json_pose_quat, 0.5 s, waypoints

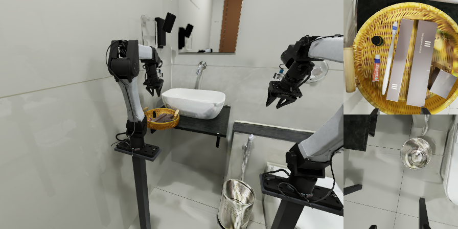R 228 -231 225, 37 22 -90, 17 -97 -17, 39. L 289 360 195, 35 6 -93, 6 -100 -4, 37. Camera -502 -73 429, 86 36 -38, 39 -92 0
{"right": {"position": [0.228, -0.231, 0.225], "rotation": [0.100, -0.973, -0.068, -0.197], "gripper": 0.039}, "left": {"position": [0.289, 0.360, 0.195], "rotation": [0.023, -0.983, -0.026, -0.179], "gripper": 0.037}}

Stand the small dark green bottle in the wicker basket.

{"right": {"position": [0.228, -0.230, 0.225], "rotation": [0.101, -0.973, -0.068, -0.197], "gripper": 0.040}, "left": {"position": [0.284, 0.349, 0.203], "rotation": [0.000, -0.983, 0.002, -0.183], "gripper": 0.038}}
